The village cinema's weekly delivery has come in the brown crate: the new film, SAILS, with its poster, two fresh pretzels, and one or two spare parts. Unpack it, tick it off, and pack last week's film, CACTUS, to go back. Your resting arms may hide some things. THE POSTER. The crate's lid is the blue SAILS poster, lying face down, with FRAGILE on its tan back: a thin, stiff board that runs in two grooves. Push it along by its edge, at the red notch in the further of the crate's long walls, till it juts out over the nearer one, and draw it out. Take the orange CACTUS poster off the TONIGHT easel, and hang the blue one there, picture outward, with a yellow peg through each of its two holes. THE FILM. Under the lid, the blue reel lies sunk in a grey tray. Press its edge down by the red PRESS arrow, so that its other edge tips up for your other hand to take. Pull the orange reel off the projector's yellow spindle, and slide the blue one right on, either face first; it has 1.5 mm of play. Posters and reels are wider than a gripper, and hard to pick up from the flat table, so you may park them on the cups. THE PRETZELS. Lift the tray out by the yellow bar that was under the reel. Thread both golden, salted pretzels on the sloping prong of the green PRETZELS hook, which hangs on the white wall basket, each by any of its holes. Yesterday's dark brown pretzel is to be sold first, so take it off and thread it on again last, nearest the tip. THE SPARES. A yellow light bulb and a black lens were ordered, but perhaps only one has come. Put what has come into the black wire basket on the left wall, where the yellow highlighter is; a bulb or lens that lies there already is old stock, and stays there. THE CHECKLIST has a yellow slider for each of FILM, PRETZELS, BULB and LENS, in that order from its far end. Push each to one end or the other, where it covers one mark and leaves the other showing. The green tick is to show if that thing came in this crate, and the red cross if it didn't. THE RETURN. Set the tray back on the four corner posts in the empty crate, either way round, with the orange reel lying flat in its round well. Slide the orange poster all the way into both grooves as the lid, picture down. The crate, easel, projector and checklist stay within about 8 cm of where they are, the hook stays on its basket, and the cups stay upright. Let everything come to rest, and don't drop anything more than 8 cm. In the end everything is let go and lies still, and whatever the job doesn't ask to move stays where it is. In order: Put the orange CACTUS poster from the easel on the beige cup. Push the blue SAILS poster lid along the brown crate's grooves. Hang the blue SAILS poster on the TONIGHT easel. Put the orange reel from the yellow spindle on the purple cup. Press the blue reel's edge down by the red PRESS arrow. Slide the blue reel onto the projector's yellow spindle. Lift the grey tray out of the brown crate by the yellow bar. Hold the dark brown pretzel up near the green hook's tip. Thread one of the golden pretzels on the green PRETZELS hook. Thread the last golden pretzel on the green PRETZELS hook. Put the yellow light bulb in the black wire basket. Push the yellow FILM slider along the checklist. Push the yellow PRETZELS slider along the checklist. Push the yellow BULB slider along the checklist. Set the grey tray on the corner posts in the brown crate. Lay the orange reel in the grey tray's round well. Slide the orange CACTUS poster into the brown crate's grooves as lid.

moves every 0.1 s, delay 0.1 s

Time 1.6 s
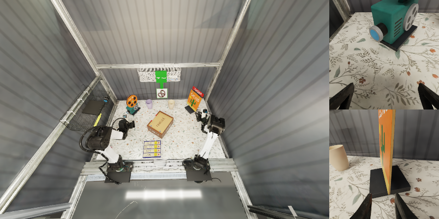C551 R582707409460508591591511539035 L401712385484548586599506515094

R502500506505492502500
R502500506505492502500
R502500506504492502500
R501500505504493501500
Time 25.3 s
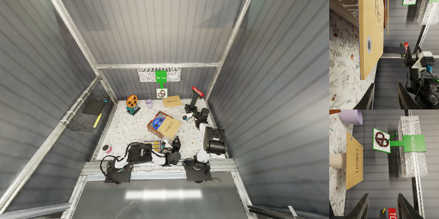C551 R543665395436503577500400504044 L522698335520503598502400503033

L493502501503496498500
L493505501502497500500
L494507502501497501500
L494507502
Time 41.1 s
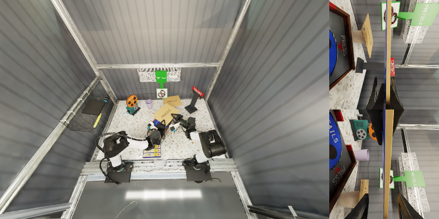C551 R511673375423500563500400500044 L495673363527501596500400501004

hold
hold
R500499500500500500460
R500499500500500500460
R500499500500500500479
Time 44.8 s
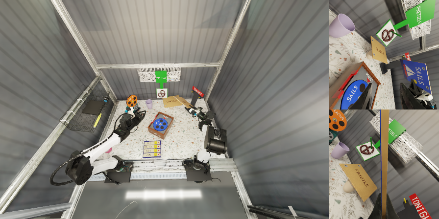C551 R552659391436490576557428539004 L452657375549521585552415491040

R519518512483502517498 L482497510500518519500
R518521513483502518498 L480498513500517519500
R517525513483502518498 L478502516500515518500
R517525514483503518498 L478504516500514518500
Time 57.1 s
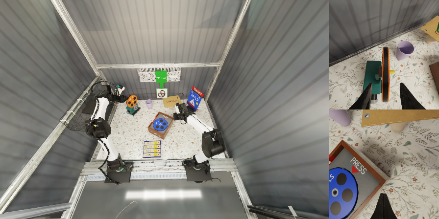C551 R516687380470581551595519526000 L404660420545562565586492449040

R481511477487500477500
R487509482489501481500
R488508481491500483500 L500503501
R496509481491501484500 L501506502
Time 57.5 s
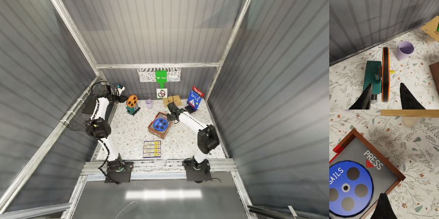C551 R507687376482588544596506529000 L404660420545562565586492449040

R494507483491501484500 L502510502
R488506483491500484500 L502513503
R487506481491499484500 L501516502
R489506481491499483500 L502516502
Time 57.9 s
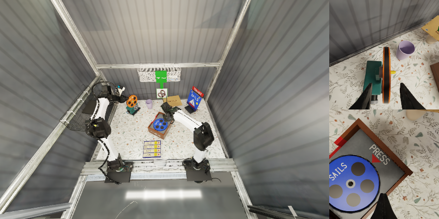C551 R501687374492592539595496530000 L404662420545562565586492449040

R488505482492499484500 L503515503
R486504483492498485500 L503514503
R486505484493498485500 L504512503
R487506485493498485500 L505513503
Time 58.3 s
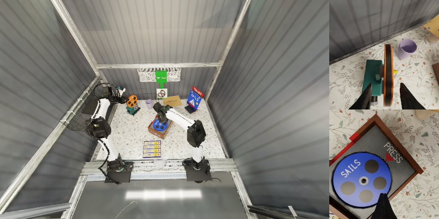C551 R492685372500594535593487533000 L404666421544562565586492449040

R486508487493497486500 L505515502
R484509489494497487500 L505514502
R493509490495498489500 L504511501
R503516492495499491500 L503506501
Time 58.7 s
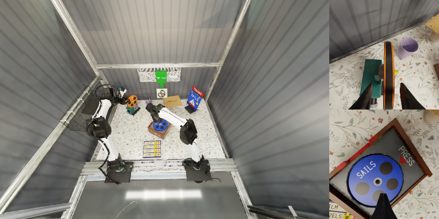C551 R483686371505594533591482537000 L405669421545562565586491449040

R511521495495500492500 L502504501
R511524498496500493500 L502504500
R510524497496500493500 L503505500
R511525498497500493500 L503505499
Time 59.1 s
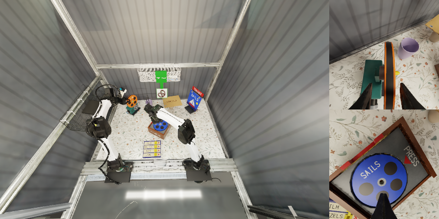C551 R483688370506595532590481538000 L405669422544561565586492449040

R511523500497500494500 L502504499
R511522500497500494500 L501502499
R510521501498500495500
R510522500497499494500
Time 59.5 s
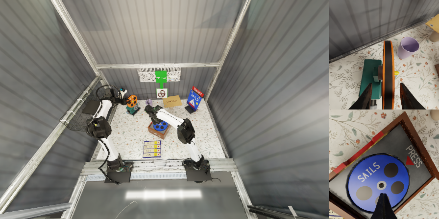C551 R483691371507595532591481537000 L405670422544562565586492449040

R511523499497499494500
R510520499497499494500
R510518497497499494500
R509515497497499494500
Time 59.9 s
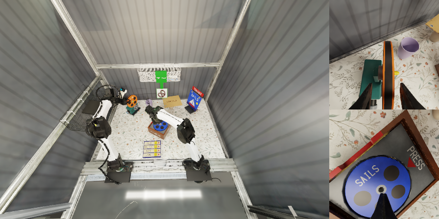C551 R483694372507594532591481537000 L405670422544561565586492449040

R510515496497499494500
R510515495497499494500
R510515495497499494500
R509512496497499495500
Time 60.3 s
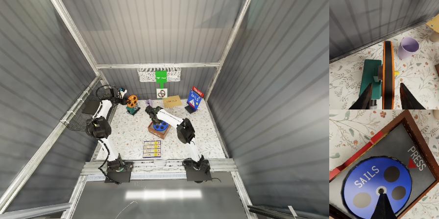C551 R484696371509595531590480537000 L405670422544562565586492449040

R506507498498499496500
R505502499
R503500498
R502500498
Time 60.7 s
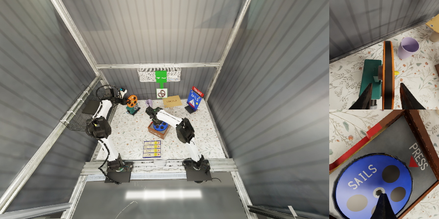C551 R485697371511595530589477538000 L405670422544562565586492449040

R502500498
hold
hold
hold
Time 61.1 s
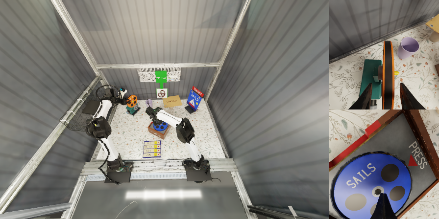C551 R486697371512595530589477539000 L405670422544562565586492449040

L500501500500500500460
L500501500500500500460
L500500500501500500482
L499500501501500500487
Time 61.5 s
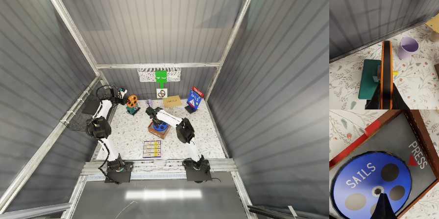C551 R486698371512595529589477539000 L405670421545561565586492449014

L499500501500500500487
L499500501500500500487
L502498500501499500490
L505497500502498500490
L509497498
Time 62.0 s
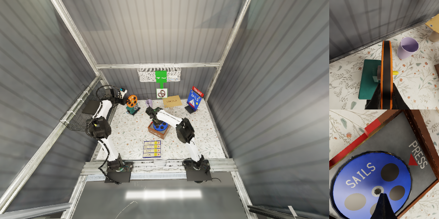C551 R486698371512595529589477539000 L406670421544561566586492450014

L512496495
L516496494
L517496493
L516495495501500500490
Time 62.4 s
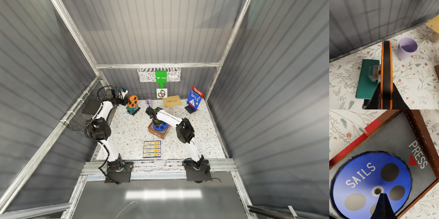C551 R486698371512595529589477539000 L409670419543561567587493451014

L514494497502499501490
L517491498507500504490
L522489498511502508490
L524491496515504512490
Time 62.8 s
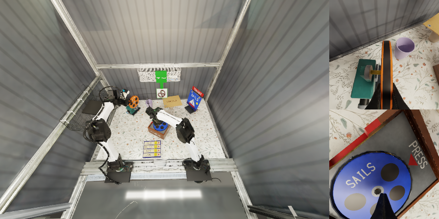C551 R486698371512595529589477539000 L413670417540561568587497451014

L524494496518506515490
L516491500523506518490
L509486506527506520490
L507481510529506521490
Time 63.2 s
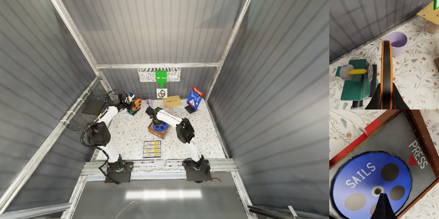C551 R486698371512595529589477539000 L421675412537560571583514446014

L508479511530506522490
L509479510530506522490
L510479509531505522490
L510478508531505521490
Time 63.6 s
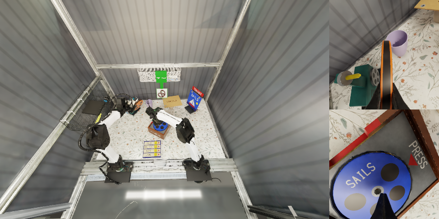C551 R486698371512595529589477539000 L424678411531553579573540444014

L509476509532505521490
L509474509532505521490
L509472509532505521490
L511471507532505520490
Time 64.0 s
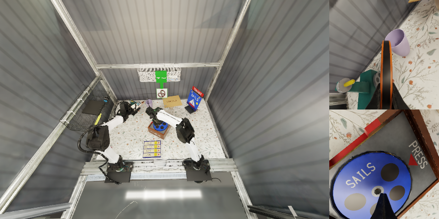C551 R486698371512595529589477539000 L428681409528543586559563449014

L511470506533505520490
L511471505533505520490
L512473505533505520490
L510475506529504517490
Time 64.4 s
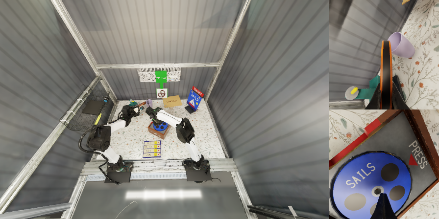C551 R486698371512595529589477539000 L432681408528530591541582461014

L509480506524503514490
L507486506520502512490
L507490504518502511490
L507493503518502510490
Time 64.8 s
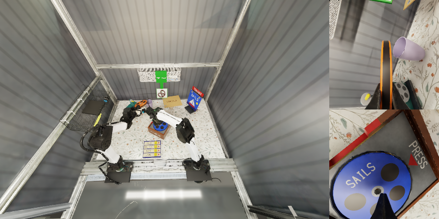C551 R486698371512595529589477539000 L434679408529519594529591472014

L507493503517502510490
L508493503517502510490
L508491502517502510490
L508491502518503509490
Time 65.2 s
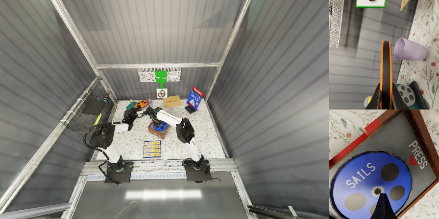C551 R486698371512595529589477539000 L436680407531513594518597481014

L508492501517503509490
L508494501517502509490
L509495500516503509490
L510495503515503508490
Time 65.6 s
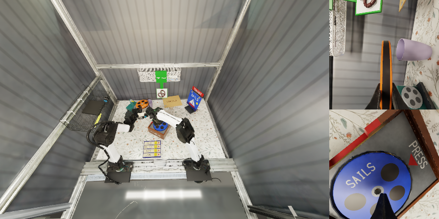C551 R486698371512595529589477539000 L438682407532506595508599491014

L510497506514503508490
L511500509512503507490
L512503511510503506490
L515500522508502503490
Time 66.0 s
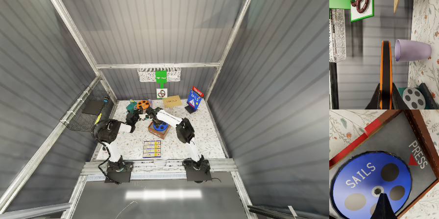C551 R486698371512595529589477539000 L439687408533506594499600494014

L517495532507502499490
L518491539508501498490
L516493537506501498490
L511499527504500498490
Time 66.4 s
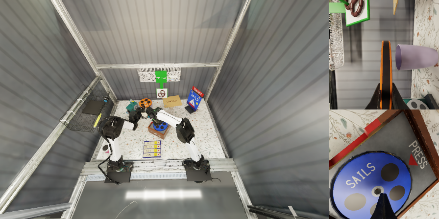C551 R486698371512595529589477539000 L444686418535501594499600499014

L509504522
L509505520
L509504521
L508502519
